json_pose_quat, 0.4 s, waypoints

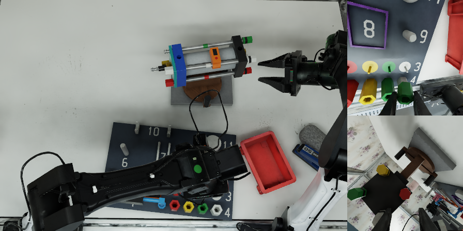R 409 -259 146, 25 88 -42, -72 -12 -68, 35. L 116 -121 88, -2 -27 -96, 11 -96 27, 20. Camera -23 -23 990, 34 0 -94, 1 -100 1
{"right": {"position": [0.409, -0.259, 0.146], "rotation": [0.526, -0.738, 0.404, 0.122], "gripper": 0.035}, "left": {"position": [0.116, -0.121, 0.088], "rotation": [0.136, 0.989, 0.054, -0.017], "gripper": 0.020}}

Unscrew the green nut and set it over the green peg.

{"right": {"gripper": 0.036}, "left": {"position": [0.111, -0.109, 0.060], "rotation": [0.007, 0.999, 0.041, -0.001], "gripper": 0.000}}
